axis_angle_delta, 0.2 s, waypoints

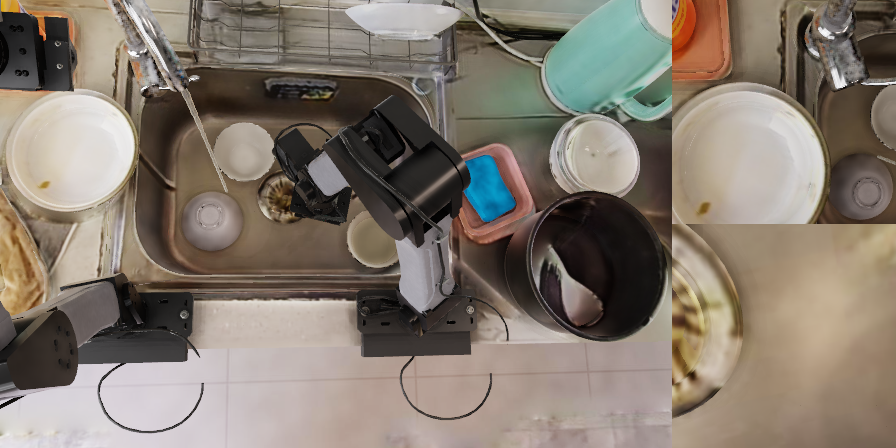R 199 -84 92, 3 -7 -100, -21 -98 6, 40. L 273 270 518, 44 0 -90, -1 -100 0, 92. Camera -5 5 1049, 18 -12 -98, -2 -99 12

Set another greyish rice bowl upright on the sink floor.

right position: 3.2 3.7 1.1; rotation: 0.85 -0.21 -0.48 11.1; gripper: 4.0
left position: 0.0 0.0 0.0
